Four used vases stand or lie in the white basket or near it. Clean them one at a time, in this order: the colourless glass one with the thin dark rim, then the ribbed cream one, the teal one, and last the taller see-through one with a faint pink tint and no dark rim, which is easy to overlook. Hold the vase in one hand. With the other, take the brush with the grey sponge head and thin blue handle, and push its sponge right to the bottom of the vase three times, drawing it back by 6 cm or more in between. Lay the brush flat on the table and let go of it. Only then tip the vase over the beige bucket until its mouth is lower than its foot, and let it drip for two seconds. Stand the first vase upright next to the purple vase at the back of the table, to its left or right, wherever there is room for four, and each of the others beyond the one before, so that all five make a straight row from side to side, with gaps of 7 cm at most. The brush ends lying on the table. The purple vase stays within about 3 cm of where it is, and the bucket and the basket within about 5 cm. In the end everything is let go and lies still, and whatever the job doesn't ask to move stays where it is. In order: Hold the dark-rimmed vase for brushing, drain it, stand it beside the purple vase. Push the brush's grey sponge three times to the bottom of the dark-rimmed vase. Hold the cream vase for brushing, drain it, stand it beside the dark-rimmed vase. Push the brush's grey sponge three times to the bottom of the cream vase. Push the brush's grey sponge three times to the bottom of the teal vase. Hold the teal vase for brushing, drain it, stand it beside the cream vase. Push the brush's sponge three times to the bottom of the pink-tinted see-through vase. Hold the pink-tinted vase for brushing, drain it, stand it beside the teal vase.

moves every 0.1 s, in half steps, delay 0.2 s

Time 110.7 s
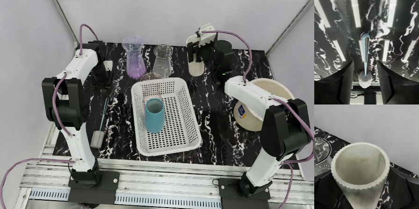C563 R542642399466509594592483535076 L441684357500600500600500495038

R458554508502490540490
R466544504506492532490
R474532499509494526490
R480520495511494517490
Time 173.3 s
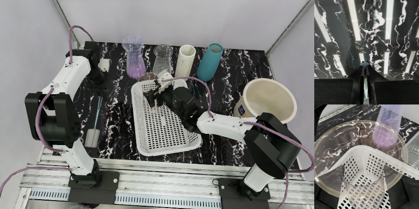C563 R494659352432516571572500569068 L442672351506598518599496489001

R506418500510492503490 L531440480517516485500
R508408498512488501490 L535422480523518485500
R510410501512492503490 L531432484519516487500
R516412499514490501490 L533428488521516487500
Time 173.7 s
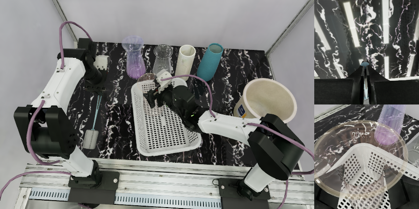C563 R494658350430519568570501572068 L444664348512596526599492485001

R520422493512486499490 L534426492523516487500
R523428485512482497490 L536414496527516487500
R521434487512484497490 L532416500527514487500
R521448479510482497490 L534406498531516486500
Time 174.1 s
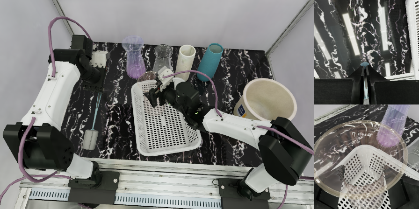C563 R495653349426520564566500575068 L447655346517593534597490480001

R522466469508480494490 L538406494531516484500
R526484461504478492490 L541400488533518484500
R526492463504482492490 L538410490529518484500
R526492463502480492490 L540406490531518484500
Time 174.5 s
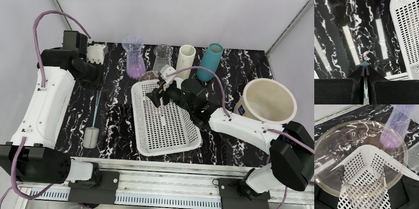C563 R496650346422520559560499580068 L450645344521587544596489475001

R522488461504480494490 L541406488529518482500
R522484459504478496490 L545402484531518482500
R520480463506480498490 L541412488527516485500
R516480461506480498490 L541408486531514482500
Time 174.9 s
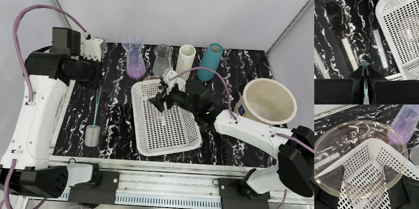C563 R499651340417524551552499586068 L454631341530579554594487468001

R514482461506478496490 L541406484531514482500
R516486455504476496490 L543398484533514480500
R516486463504480496490 L538408490529512482500
R516488459504478496490 L538404492531512482500
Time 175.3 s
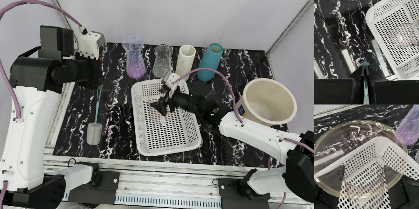C563 R499650334413525543544499590068 L458621337536570562591487462001

R518488457504478496490 L538404492533514482500
R518490451504474496490 L542394494537514482500
R519490449502474496490 L544382490541516480500
R519490449502474496490 L543372488545516480500
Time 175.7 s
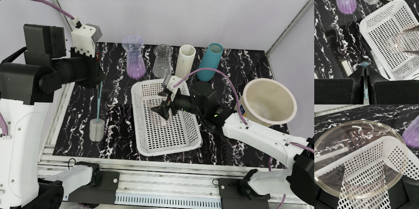C563 R500649329410526534535499594068 L462610334542561568589487457001

R519492449502474496490 L543370488547516480500
R518496457502478496490 L538392492539514484500
R518498457502478496490 L536392492539512484500
R520500455502476496490 L534388492539512484500
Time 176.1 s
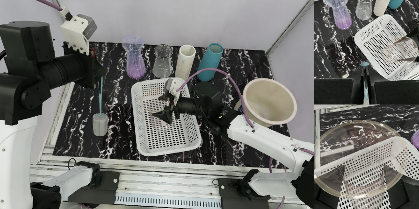C563 R500647323407526525525499597068 L466597330549546574586489450001

R522500451500474496490 L535378488543512482500
R520500457500478496490 L530388490539510484500
R518500461500480496490 L529386486541510484500
R518502465500482496490 L529384486541510484500
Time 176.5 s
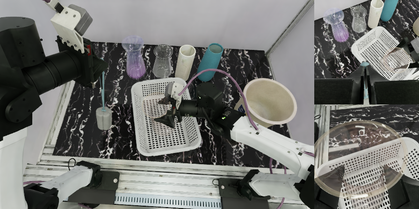C563 R501646319405527517518499598068 L469588327554536576583491445001

R518502465500482496490 L533380484543510482500
R511492477504486500490 L537374480545510478500
R505484490506490504490 L541374478545512476500
R500478500508494508490 L539378478545510474500
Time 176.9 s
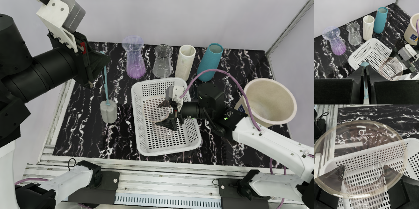C563 R502646315405528510511500599068 L475575322562521576578495438001

R500478502508496506490 L553390481541512470500
R500480502508496506490 L567402485536514466500
R502482502506496506490 L554424495527510471500
R502484500506496504490 L554440501522508467500
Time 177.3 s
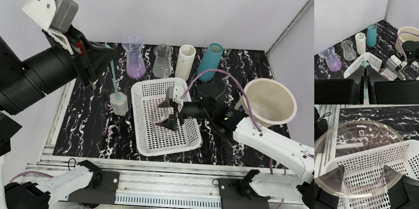C563 R502646315404527510510499599068 L483564316571504571571498429001

R502484500506496504490 L552446503520506465500
R504486500504496504490 L546452502518506467500
R504486500504496504490 L534458500517504471500
R504486500504496504490 L518464507517498473500
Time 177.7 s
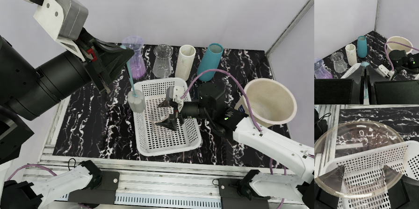C563 R501645315404526510510498599068 L492564314576496565565495424001

R504486500504496504490 L514476507513498477500
R504486500504496504490 L512480505513500481500
R504486500504496504490 L510476507511498483500
R502486500506496504490 L508478508511498485500
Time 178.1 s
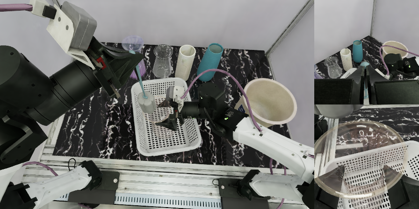C563 R502645315404526510510499600068 L493565314575490565565493424001

R500488498506498502490 L508476506509500488500
R500490498 L508478510508500492500
R500490498 L509478512508500494500
R500490498 L511484511506500498500
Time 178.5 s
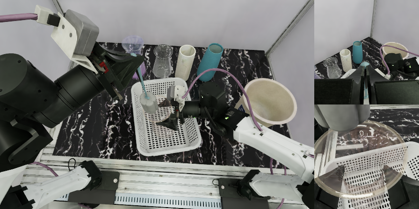C563 R502645315404525509509498600068 L494567314575489566565493425001

R500490498 L513484511
R500490498 L513484511
R500490498 L513484511
R500490498 L510482509506502498500
R500492498 L510482507506502498500
R500494500 L510482507506500498500
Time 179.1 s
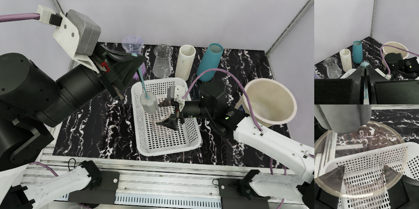C563 R502644315404525509509497600068 L494567314575489566565493425001

L508482510506500498500
L506480508506500496500
L506478510508500496500
L508478506508502496500
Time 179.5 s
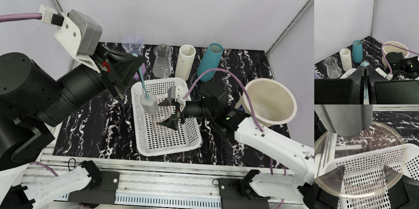C563 R502643315404524509509496600068 L494567315575490566565493425001

L508480508508502496500
L508478508508500496500
L506478508506500496500
L506478508506500496500
L508478508508500496500
R500504498 L508478508508500496500
R500504498 L508478508508502496500
R500504500 L506478508508500496500
L508498502506500498500
L508516498506498500500
L514528497510498499500
L518522501514498495500
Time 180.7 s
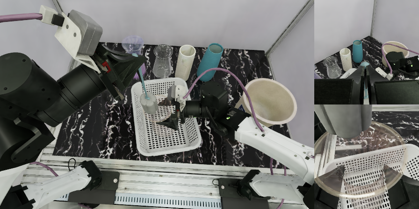C563 R502643315404525509509496600068 L494570314575492566566493425001

L516520509516496491500
R498496502 L521534515513496489500
R496494502 L523558519510498492500
R496494504 L523572517508498494500
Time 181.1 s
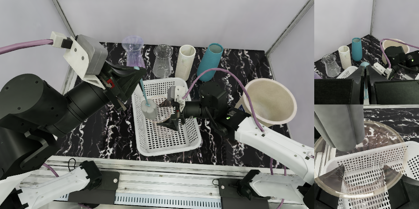C563 R502644314404527509508498600068 L495576312575488565565494424001

R496494504 L519558515506498496500
R496494504 L515556513506498496500
R496494502 L513562513506496498500
R496494502 L515568513508496496500
